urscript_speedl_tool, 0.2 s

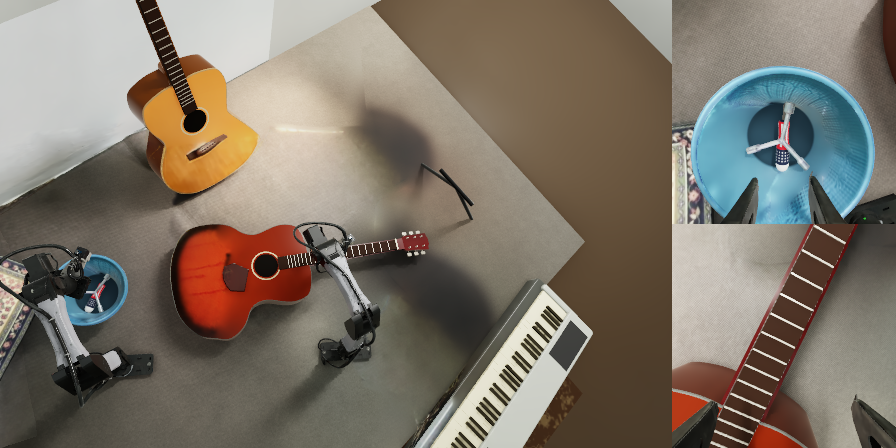R 299 1475 345, 33 92 19, 61 -6 -79, 92. L -505 1457 227, 11 94 31, 95 -2 -30, 34. Camera 1664, 20 93 30, 98 -21 0

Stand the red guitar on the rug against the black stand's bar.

speedl(in_tool([-0.047, -0.048, 0.034, -0.15, -0.03, 0.38]), a=5) # right
rq_move(0) # right
speedl(in_tool([0.002, 0.001, 0.000, 0.00, 0.00, 0.00]), a=5) # left
rq_move(157) # left
